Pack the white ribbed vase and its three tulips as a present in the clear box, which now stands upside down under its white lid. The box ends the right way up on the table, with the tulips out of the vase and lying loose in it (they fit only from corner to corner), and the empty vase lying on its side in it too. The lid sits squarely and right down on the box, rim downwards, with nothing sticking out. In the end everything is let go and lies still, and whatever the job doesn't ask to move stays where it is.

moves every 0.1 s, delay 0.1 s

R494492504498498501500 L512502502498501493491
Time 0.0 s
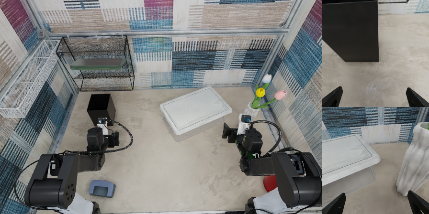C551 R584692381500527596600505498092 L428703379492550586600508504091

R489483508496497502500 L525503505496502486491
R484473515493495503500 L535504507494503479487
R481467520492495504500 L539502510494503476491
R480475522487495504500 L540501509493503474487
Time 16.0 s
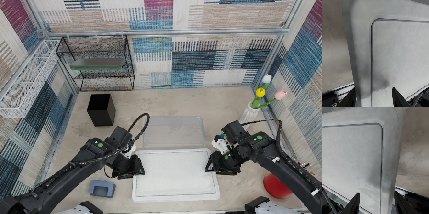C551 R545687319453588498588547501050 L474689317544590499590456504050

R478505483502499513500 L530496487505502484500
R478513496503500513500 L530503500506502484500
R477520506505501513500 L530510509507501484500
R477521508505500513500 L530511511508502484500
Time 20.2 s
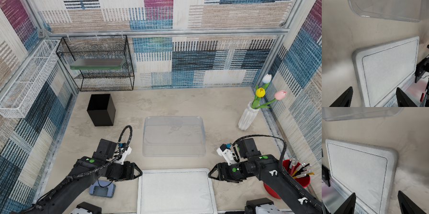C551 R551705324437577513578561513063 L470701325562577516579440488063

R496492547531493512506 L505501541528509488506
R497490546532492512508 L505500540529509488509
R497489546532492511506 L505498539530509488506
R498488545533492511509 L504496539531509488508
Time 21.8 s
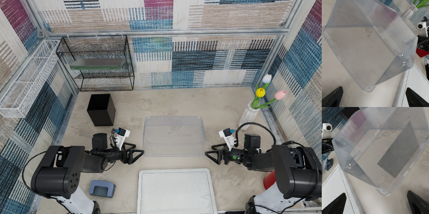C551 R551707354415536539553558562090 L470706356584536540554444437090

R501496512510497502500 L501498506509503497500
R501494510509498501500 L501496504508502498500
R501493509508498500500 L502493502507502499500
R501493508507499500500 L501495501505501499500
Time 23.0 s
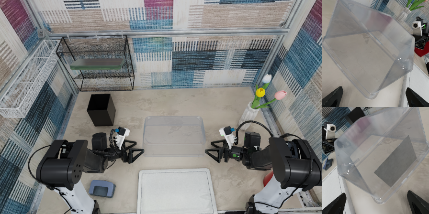C551 R551706358413530540550552569090 L470705358586530540550449430090

L500502498
hold
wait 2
R493500500 L507501500
R486500500 L514501500
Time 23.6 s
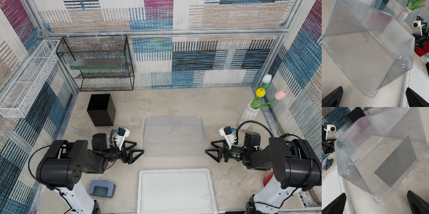C551 R551706358413530540550552570090 L470705357586530540550448431090

R480501500 L520500501
R477503499 L522500502
R481504500497503499500 L518499505501497501500
R486502503498504499500 L514499507501496501500
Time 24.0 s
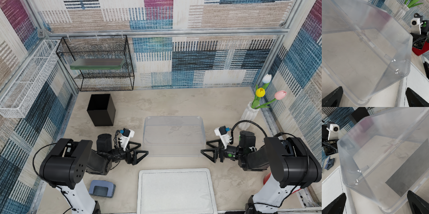C551 R544706357412529537547552572090 L477706356588530538548447430090

R491502503498505499500 L510499507501496501500
R490502500498503500500 L510499505
R488500496499500501500 L512496501502501499500
R487497493500497502500 L513492498503503498500
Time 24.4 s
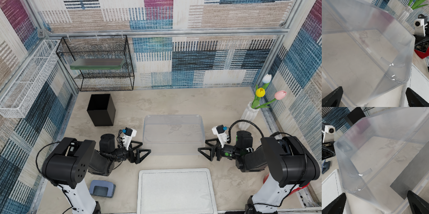C551 R543706360415530543552550569090 L478706358585531543553449432090

R485495489500494503500 L516490495504506497500
R484493486501492504500 L518488492504508497500
R482488484501490505500 L519483490505510496500
R480483481501489505500 L520478488505511496500
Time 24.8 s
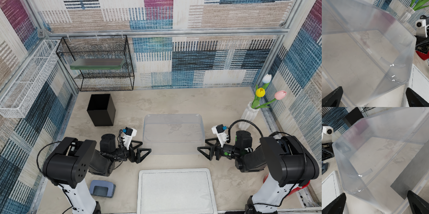C551 R543706361415530544553550569091 L478706359584531544554449433091

R479474480501488505500 L520469486505512495500
R479465478501488505500 L520459484505512495500
R479456477502487506500 L520449482506512495500
R479452477501487506500 L520444481506511495500
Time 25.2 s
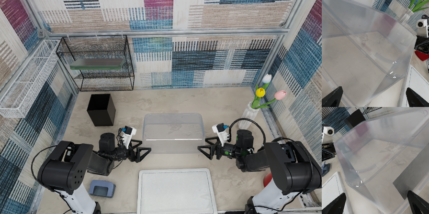C551 R543701360415530544553549569091 L478701358584531544554449433091

R479451477500487505500 L519443480505511495500
R479451476499487505500 L519445480504511496500
R479453475498487505500 L519445480503512496500
R480456474497487505500 L519445480502512496500
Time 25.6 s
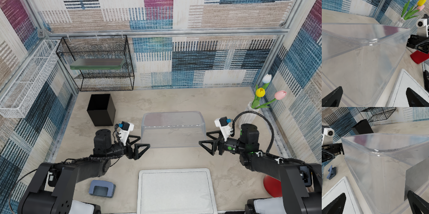C551 R542685359415527545552545572091 L477687356584529547555452431091

R480460476493487504500 L519449482499512496500
R479463479491487504500 L519453484496512496500
R479469485485487505500 L519461490490512495500
R479476488481487505500 L518468493484512495500
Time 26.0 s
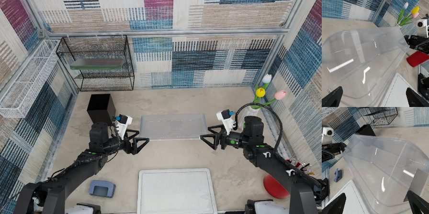C551 R542675360415529544552548571091 L477677357583530547555451433091

R478482491476487506500 L518473497480512494500
R477487493472487506500 L518475500478513493500
R477488494470487507500 L517479500475513492500
R477487493470488508500 L517479500474513491500
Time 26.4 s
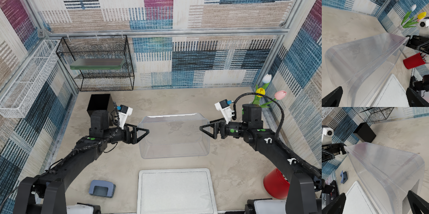C551 R542671367415539536553562558091 L477673364582540540557437446091

R476487492469488509500 L517478499473513491500
R476486492469489509500 L518478499473512490500
R475485494468489510500 L518477499473511489500
R475483494468490510500 L518476500474510489500
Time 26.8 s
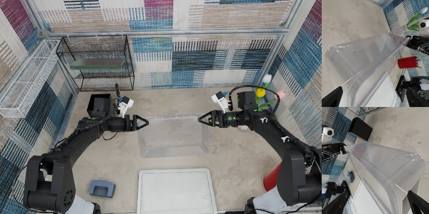C551 R541672374416547525554574540091 L477673370583549528556425466091

R475485493470490511500 L518477500475510488500
R475487492471491511500 L518479501477510488500
R475494491476492512500 L519486499482509487500
R476499492480492512500 L520491499486509487500
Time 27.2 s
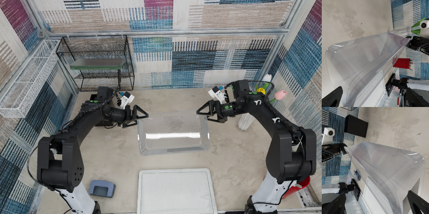C551 R541673380416552514554581522091 L476674377583554516556418485091

R477504492486493512500 L521497498493509488500
R478507494491493512500 L523501500496509488500
R479507493497493512500 L523504498501509489500
R480506494501493512500 L523504499505508489500
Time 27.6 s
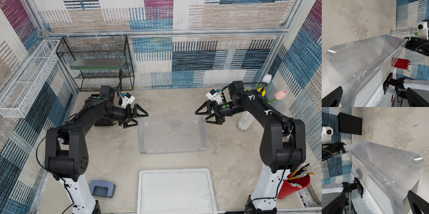C551 R541680382416553509554583514091 L476679379584554512555417491091

R481506493505494511500 L522504497509508490500
R483507493507494511500 L521506496510508491500
R484507493510494510500 L520506496511507492500
R485504495512494509500 L520505497513507493500
